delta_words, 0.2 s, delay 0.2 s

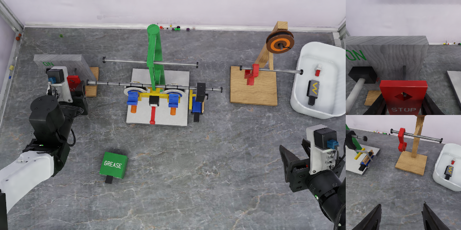R 273 601 133, -20 53 82, 97 0 23, 50. L -282 698 337, 1 36 93, 100 0 -1, 44. Camera 817, 0 94 33, 100 0 0

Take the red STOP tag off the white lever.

R right 0 open 1 L right 1 down 4 away 13 tipaway 0 close 7
